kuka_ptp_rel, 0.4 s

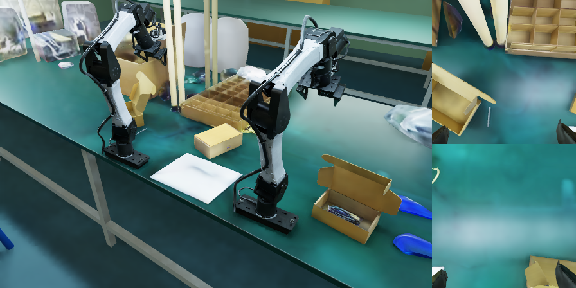R joints -12 77 99 -85 -5 -11, 272 -353 323, 47 -1 -88, 0 -100 1, 92. L joints 12 78 99 -84 6 10, 279 355 321, 48 1 -88, 2 -100 0, 92. Camera -732 -579 785, 71 44 -55, 53 -85 0

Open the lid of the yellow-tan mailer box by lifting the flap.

L: PTP_REL {A1 -1.55, A2 1.45, A3 -3.29, A4 -1.00, A5 5.61, A6 0.08}
